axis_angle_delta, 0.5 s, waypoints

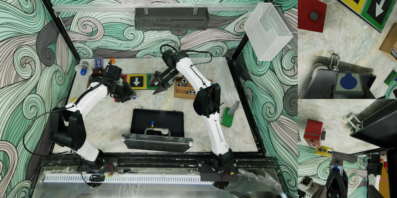R 369 25 161, -32 71 -63, -87 -48 -11, 51. L 342 139 137, 26 -47 -84, 39 -75 54, 33. Camera -136 26 888, 52 2 -85, 1 -100 -2

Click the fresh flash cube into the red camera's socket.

right position: 0.0 -0.1 0.1; rotation: -0.27 -0.91 0.33 1.2; gripper: 5.2
left position: 4.1 8.6 0.6; rotation: 0.83 0.35 -0.43 33.4; gripper: 1.6
